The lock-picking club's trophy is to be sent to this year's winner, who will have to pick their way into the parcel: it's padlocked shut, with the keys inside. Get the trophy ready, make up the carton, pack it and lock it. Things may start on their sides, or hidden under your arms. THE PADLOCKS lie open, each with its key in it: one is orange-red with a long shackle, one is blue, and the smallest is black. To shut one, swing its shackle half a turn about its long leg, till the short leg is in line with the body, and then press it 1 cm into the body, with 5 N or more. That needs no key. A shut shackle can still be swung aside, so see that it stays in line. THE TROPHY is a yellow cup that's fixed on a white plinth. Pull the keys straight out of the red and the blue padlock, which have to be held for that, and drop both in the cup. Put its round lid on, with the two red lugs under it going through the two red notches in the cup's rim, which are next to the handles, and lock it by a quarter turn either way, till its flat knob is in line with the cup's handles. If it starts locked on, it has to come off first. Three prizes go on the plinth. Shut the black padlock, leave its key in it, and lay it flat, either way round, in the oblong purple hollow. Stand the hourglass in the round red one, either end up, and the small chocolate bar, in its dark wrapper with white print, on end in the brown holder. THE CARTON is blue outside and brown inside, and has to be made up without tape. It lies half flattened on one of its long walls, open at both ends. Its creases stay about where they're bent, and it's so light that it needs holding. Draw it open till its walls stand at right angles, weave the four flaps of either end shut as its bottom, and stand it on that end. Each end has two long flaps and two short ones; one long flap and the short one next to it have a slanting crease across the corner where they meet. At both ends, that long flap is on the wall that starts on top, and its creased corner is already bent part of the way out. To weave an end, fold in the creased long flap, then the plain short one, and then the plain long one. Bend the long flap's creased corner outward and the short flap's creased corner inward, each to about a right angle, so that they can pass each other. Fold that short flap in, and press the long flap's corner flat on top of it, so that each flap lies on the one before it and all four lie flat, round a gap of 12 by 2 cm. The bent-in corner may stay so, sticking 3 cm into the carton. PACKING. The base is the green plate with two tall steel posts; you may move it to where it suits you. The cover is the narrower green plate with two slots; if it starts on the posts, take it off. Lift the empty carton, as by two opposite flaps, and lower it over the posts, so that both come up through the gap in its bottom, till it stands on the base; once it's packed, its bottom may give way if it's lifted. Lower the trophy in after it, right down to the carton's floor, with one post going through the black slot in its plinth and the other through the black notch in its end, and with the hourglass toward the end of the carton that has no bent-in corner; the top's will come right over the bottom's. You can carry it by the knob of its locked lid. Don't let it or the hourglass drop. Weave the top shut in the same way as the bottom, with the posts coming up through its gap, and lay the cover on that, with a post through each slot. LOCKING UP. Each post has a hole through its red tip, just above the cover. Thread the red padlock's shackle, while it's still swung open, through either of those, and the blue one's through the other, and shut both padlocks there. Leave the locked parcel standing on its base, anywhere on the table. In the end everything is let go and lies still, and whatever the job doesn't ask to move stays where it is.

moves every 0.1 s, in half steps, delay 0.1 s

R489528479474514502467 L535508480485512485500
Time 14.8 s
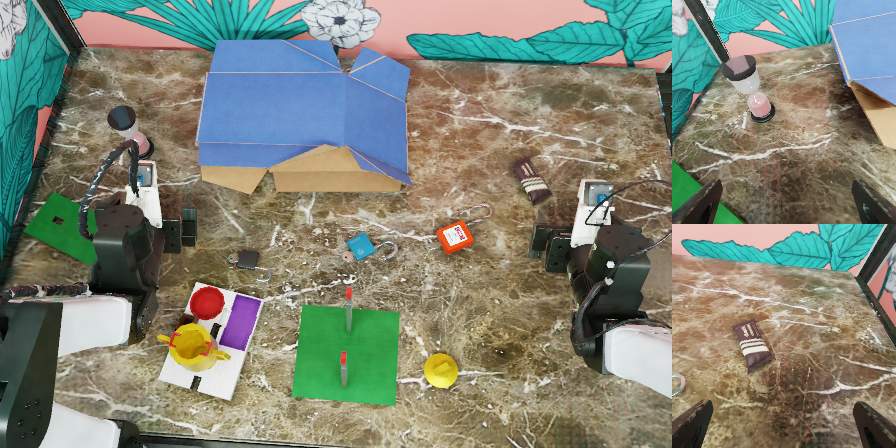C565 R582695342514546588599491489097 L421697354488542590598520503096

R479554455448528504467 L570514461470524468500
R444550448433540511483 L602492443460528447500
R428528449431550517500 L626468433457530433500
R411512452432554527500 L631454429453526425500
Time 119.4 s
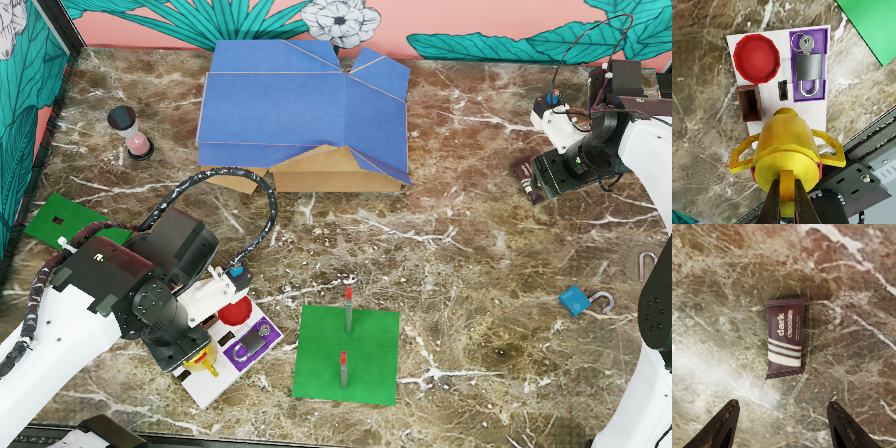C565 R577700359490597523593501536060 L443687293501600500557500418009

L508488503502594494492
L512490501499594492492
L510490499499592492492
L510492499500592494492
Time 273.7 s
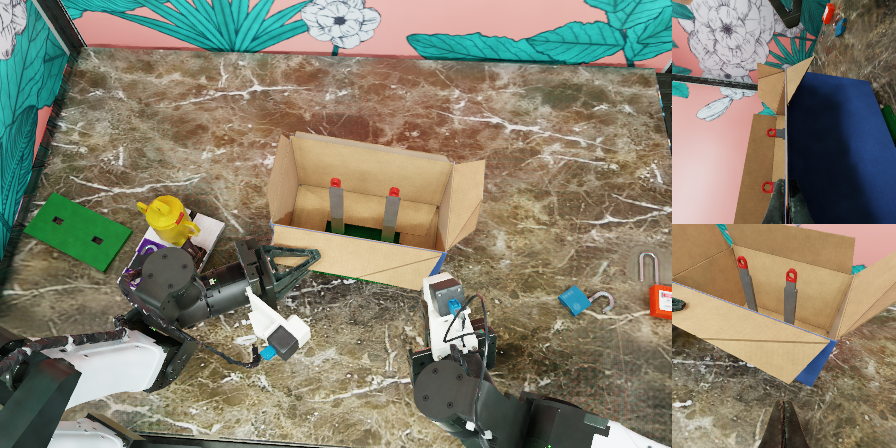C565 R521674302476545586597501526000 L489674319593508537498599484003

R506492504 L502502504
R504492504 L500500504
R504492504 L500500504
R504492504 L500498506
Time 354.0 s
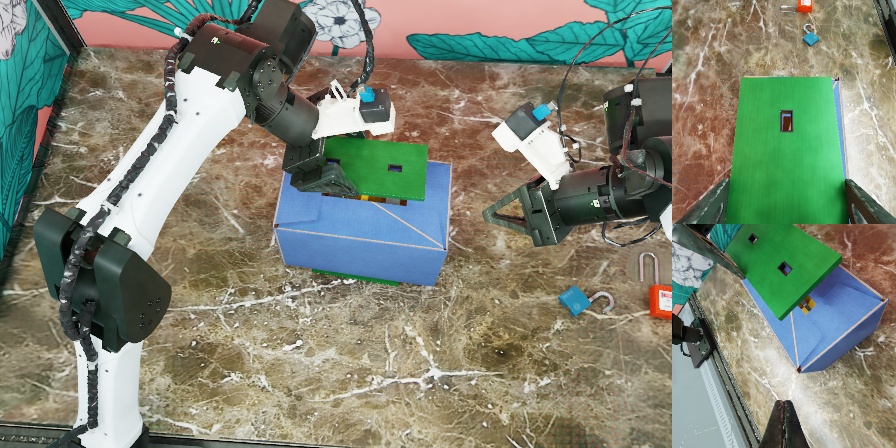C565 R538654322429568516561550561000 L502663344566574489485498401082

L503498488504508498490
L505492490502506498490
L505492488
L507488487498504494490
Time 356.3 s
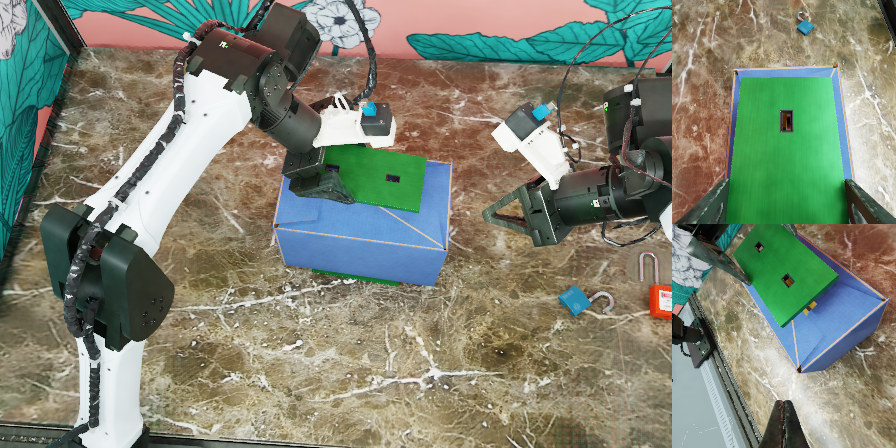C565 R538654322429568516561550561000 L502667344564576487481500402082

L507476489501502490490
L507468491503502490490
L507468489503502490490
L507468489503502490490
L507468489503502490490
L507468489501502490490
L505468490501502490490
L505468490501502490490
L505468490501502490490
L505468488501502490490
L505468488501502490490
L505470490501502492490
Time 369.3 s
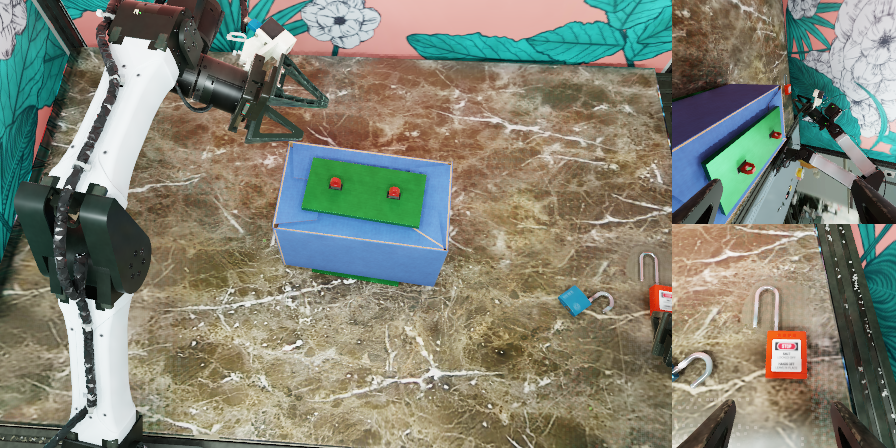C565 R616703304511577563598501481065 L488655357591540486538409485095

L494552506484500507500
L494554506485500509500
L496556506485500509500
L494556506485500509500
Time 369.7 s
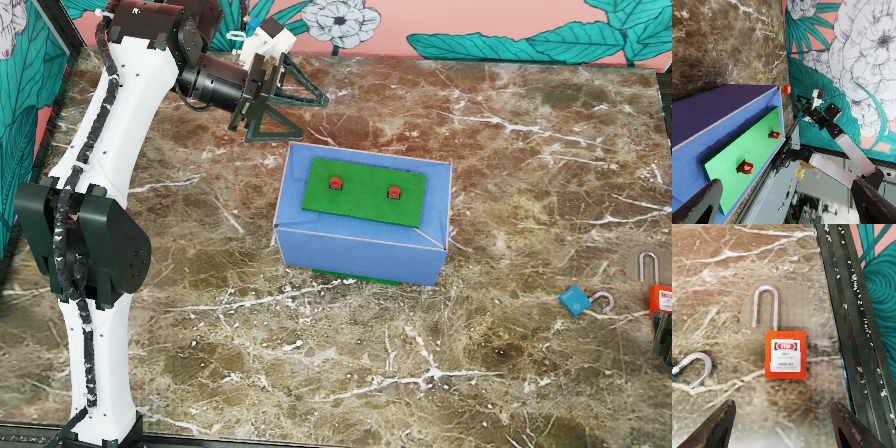C565 R616703304512577563598501481065 L488654357591540486538409485095

L494556506485500509500
L494556506485500509500
L496556506485500509500
R500500500 L500500500500500500500
L500500500
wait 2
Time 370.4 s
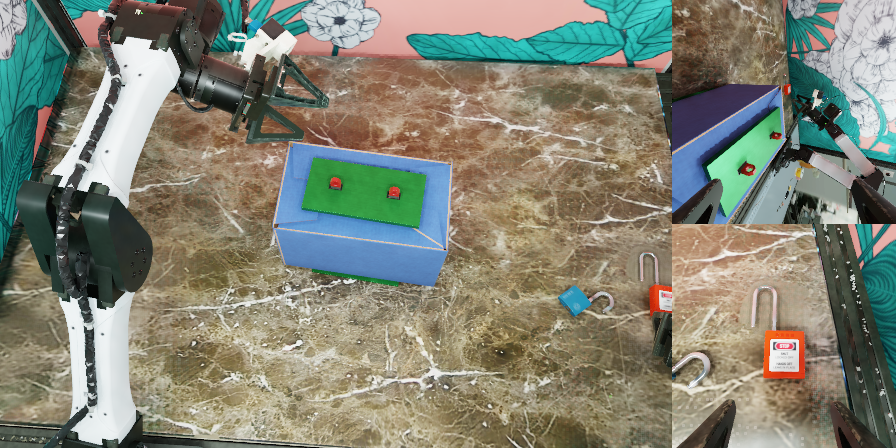C565 R616703303512577563598500481065 L488655358591539485538408486095

hold
L498502496
L498502496
hold
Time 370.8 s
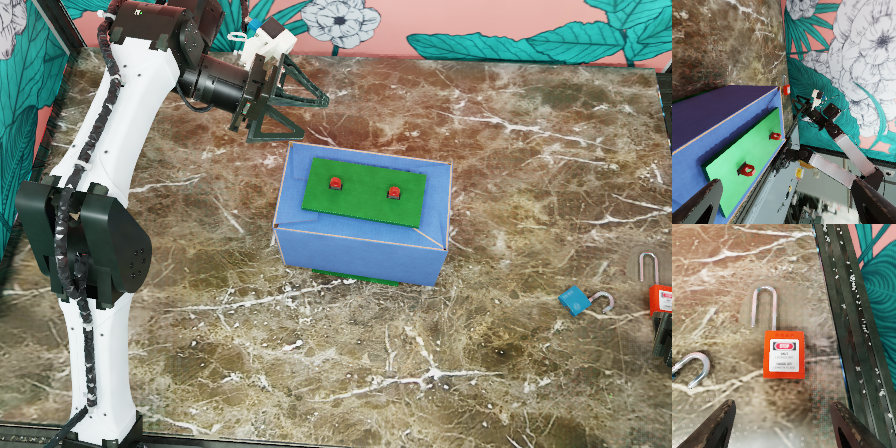C565 R616703303512577563598500481065 L488655358591539486537408485095

hold
L498504500
hold
hold
L500502502
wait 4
L500504502
L500506502
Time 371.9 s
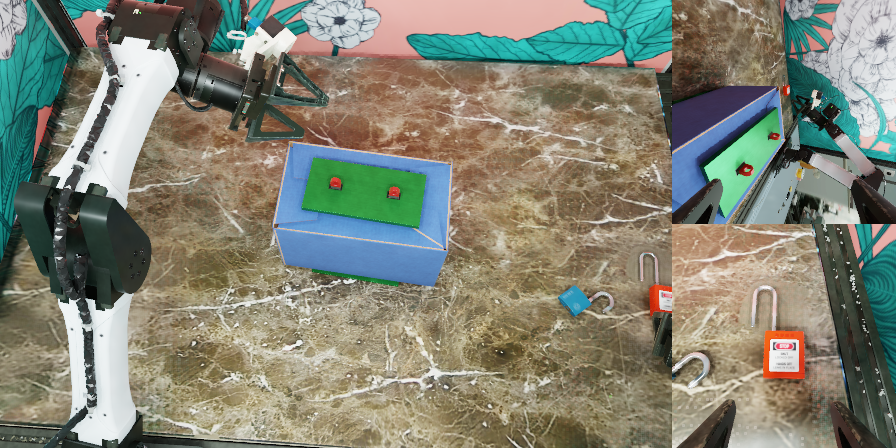C565 R616703303512577563598500481065 L488654358591539486537408484095

L500508502
L500508502
L500510502
L500514500
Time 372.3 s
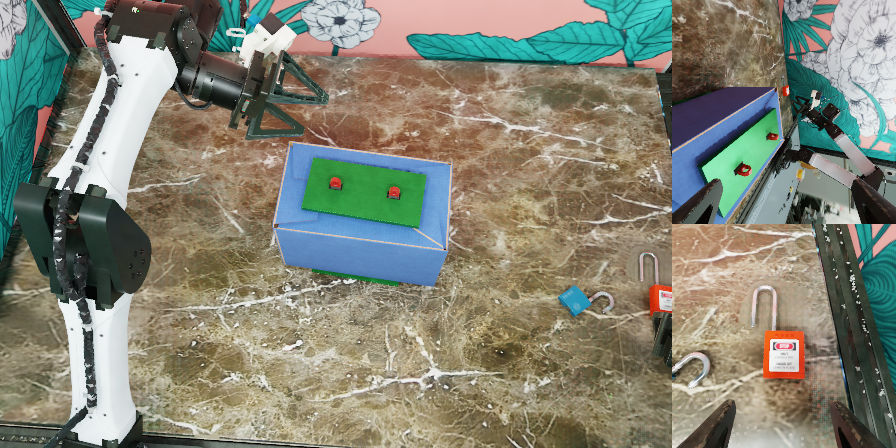C565 R616703303512577563598500481065 L488653358591539486537408483095

L500514500
L500514500
L500514500
L500514500
L500514500
R511502521506500494500 L500514500
R523504543511502487500 L500514500
R530512562511502487500 L500514500
R531518572511504491500 L500514500
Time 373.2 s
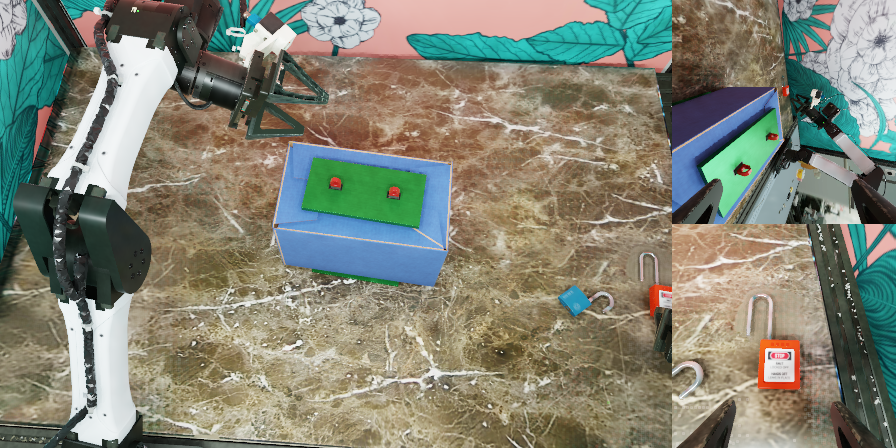C565 R617703306514575565598497481065 L488653358591539486537408483095

R528522564508504495500 L500514500
R526520554508506497500 L500514502
R523510545508504497500 L500514502
R519506537506504498500 L500514502
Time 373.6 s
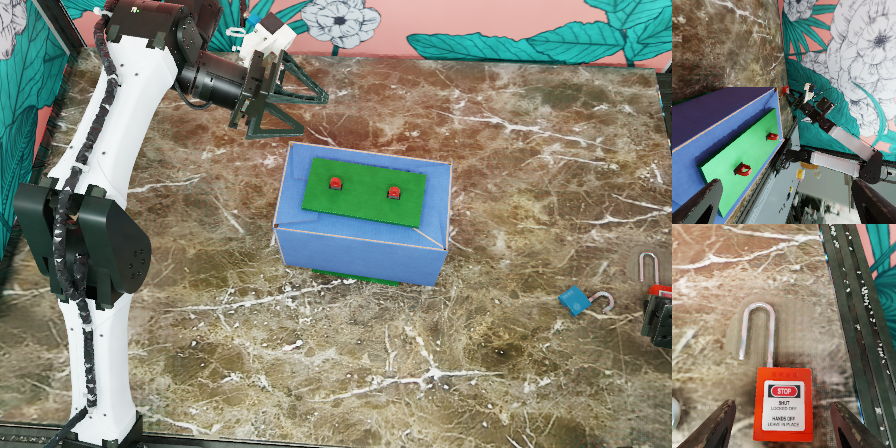C565 R618711313513575564598498482065 L488653358591539486537408483095

R516498529506504498500 L500514502
R516492523506502498500 L500514502
R508502503500502502500 L500514502
R499516488494502506500 L500514502
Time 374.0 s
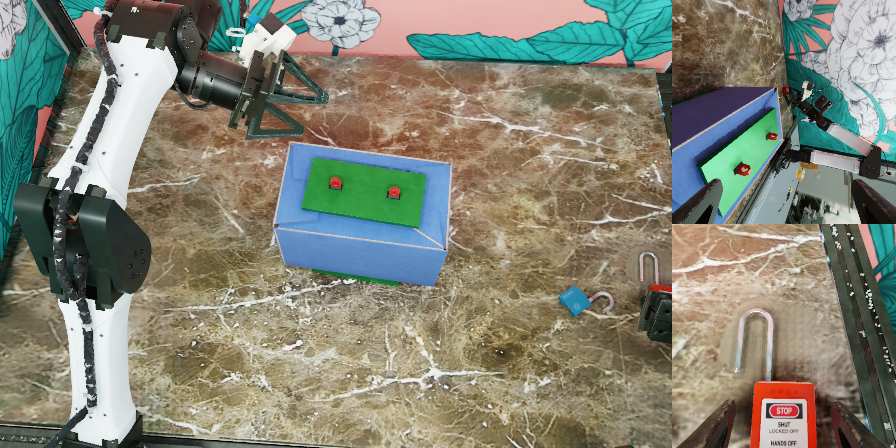C565 R618712315514575565598499481065 L488653358591539486537408483095

R495516488494502506500 L500514502
R495516490494500506500 L500514502
R495516492494500506500 L500514502
R495514492494500506500 L500514502
R495514492494500506500 L500514502
R495512492496500504500 L498514502
R496512494496500504500 L498514502
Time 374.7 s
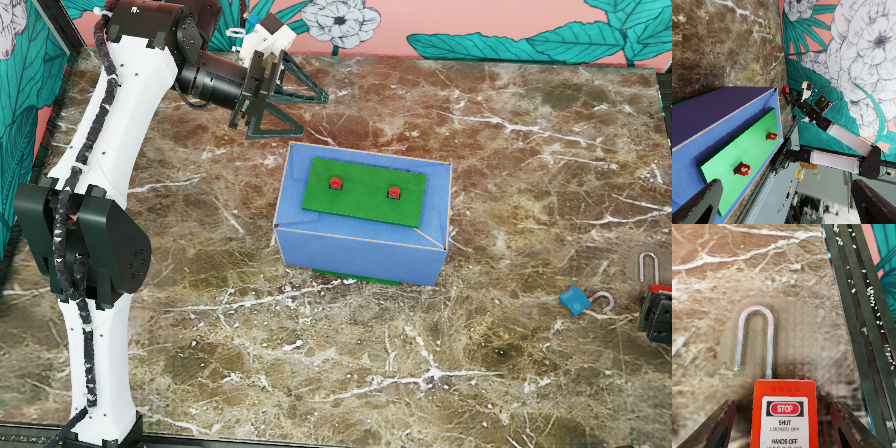C565 R618713314513575564598499481065 L488653358591539486537408484095

R496512494496500504500 L500514502
R498512494 L500514502
R498512494496500504500 L500514502
R496512494496500504500 L498514502
R496512494 L500514502
R498510494 L500514502
R498512494 L500514502
R498510494 L498514502
R496512494 L498514502
R496508500496500506500 L500514502
R496504504499498508500 L500514502
R496504504498498506500 L500514502
R498504506498498506500 L498514502
R500506502 L500514502
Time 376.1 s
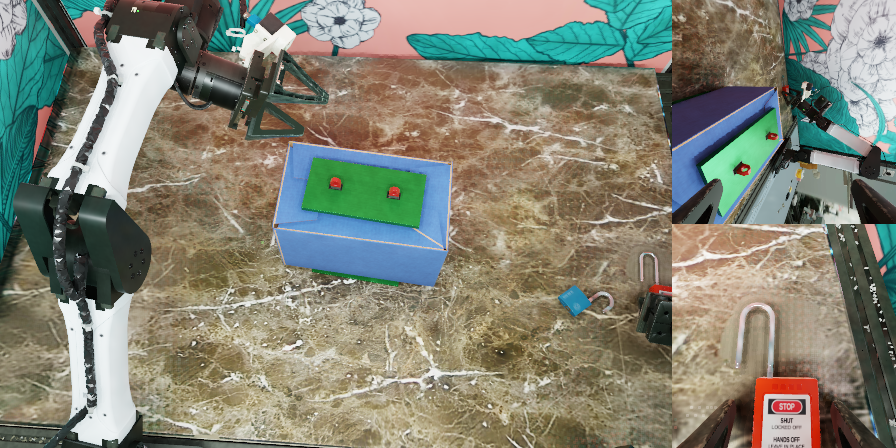C565 R618713314513576564598500481065 L488653358591539486537408484095

R500508496498500502500 L500514502
R500506498 L500514502
R500506498 L498514502
R500506498 L498514502
R500506498 L500514502
R500506498 L500514502
R500506498 L500514502
R500506498 L498514502
R500504498 L500514502
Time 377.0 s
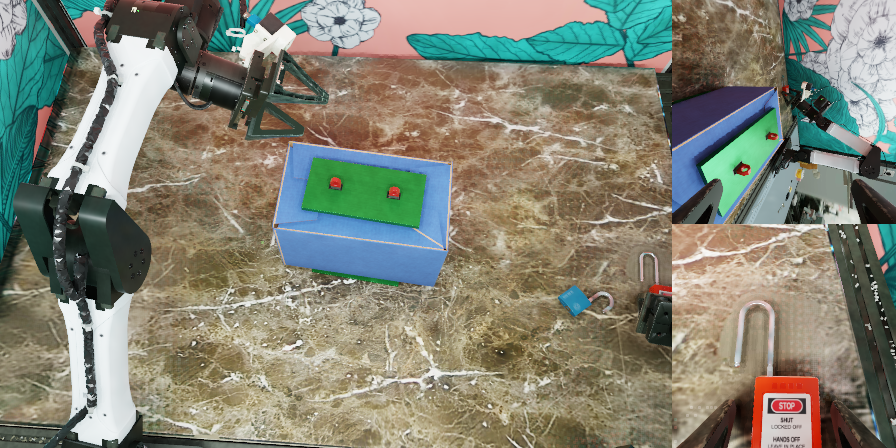C565 R618714314512576563598500481065 L488653358591539486537408484095

L500514502
L500514502
L498514502
L498514502
L500514502
R498498506500498500460 L498512500496500502460
R497492514500496500460 L496510500494500506460
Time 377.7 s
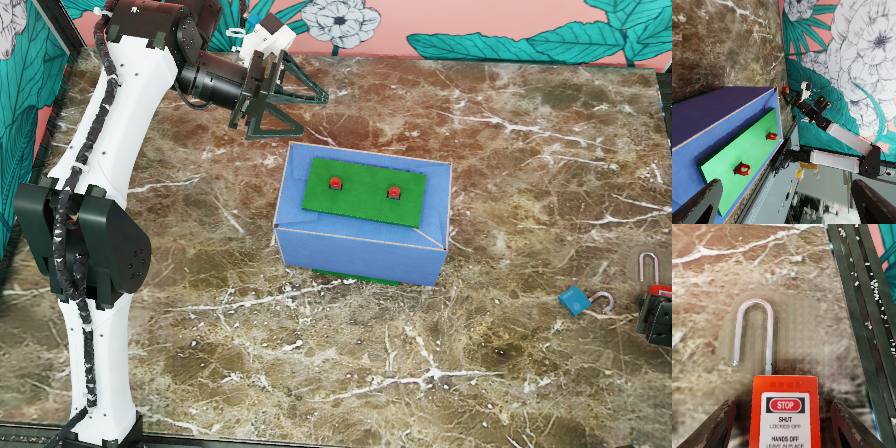C565 R618714314512576564598501481056 L488653358591539486537408484087

R495498508496498502480 L494514500490500507460
R492504501494498504488 L494518502491500509460
R492476495492502505488 L494524500489500509460
R491448489490506503488 L494528500489500509471
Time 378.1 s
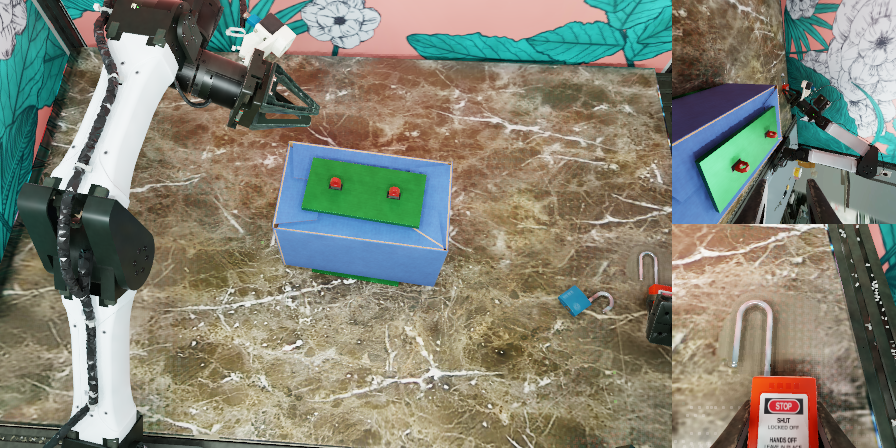C565 R618714314512577563598501481039 L488653358590540485538409487020

R466418494492508499490 L494526502490500507488
R446396506495508492490 L496522504492500505500
R421396517499510492490 L496518504
R413406518500514494490 L496514506
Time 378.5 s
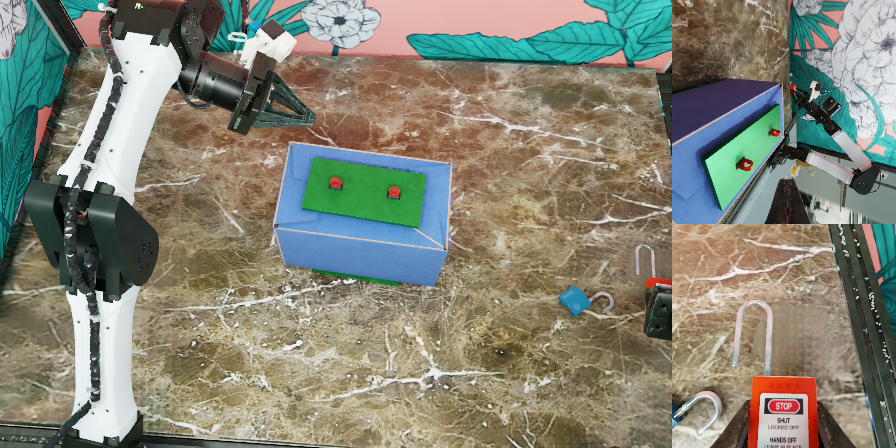C565 R611703314513578562598498482039 L488655358590541483540409491000

R407424516498518496490 L496512506
R407432516496522498490 L496512506
R407430520500524498490 L496514504
R409422522504524498490 L496514504
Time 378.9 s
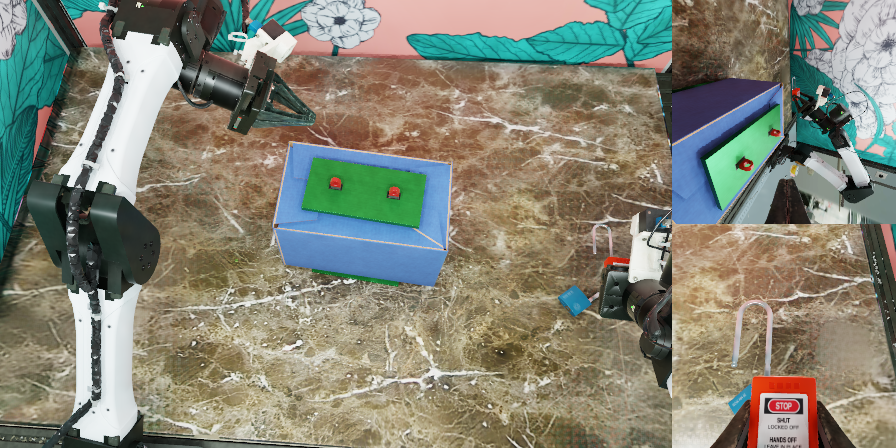C565 R594694318512578561599496485039 L488655358590541483540409491000

R407416524508524495490 L496514506
R408414526510524495490 L496514504
R406416529510524497490 L496514504
R406422527508524497490 L496514506
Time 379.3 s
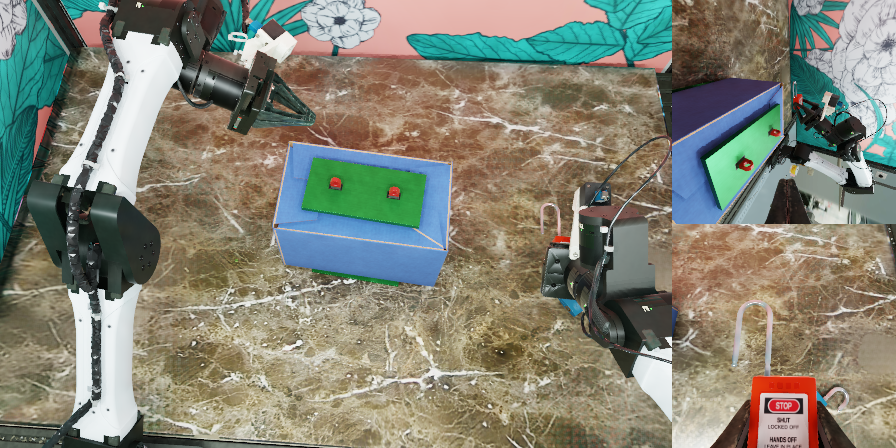C565 R570683323512579560599495487039 L488655358590541483540409491000

R403422525508524497490 L496514506
R401422525510522497490 L496514504
R403424523510520497490 L496514506
R403426523510520497490 L496514504
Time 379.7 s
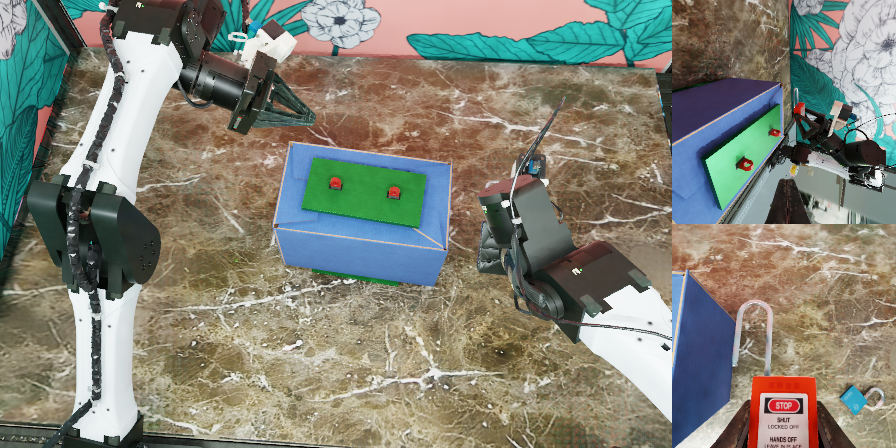C565 R549675327512579560599495486039 L488655358590541483540409492000

R403426521510518497490 L496514504
R401426521510518495490 L496514506
R403430521510516495490 L496514506
R405432521510516493490 L496514504
